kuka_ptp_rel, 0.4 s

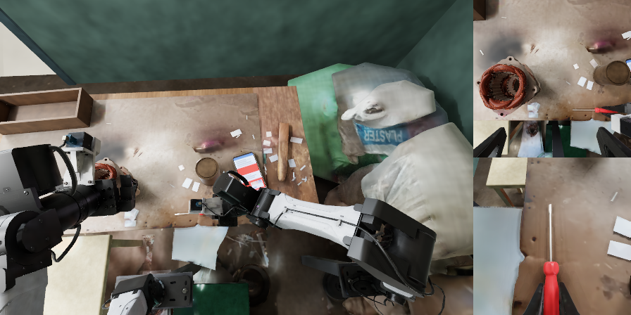R joints 59 123 72 -1 -20 -23, 206 156 21, -1 67 -74, 100 -1 -2, 16. L joints 10 62 71 -72 5 8, 240 337 254, 48 0 -88, 1 -100 0, 94. Camera 113 78 727, 35 -2 -94, -5 -100 0

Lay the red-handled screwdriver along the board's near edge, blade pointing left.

R: PTP_REL {A1 -0.01, A2 0.10, A3 -0.05, A4 0.14, A5 0.03, A6 0.00}
R: GRIP(1.9)
L: GRIP(94.3)
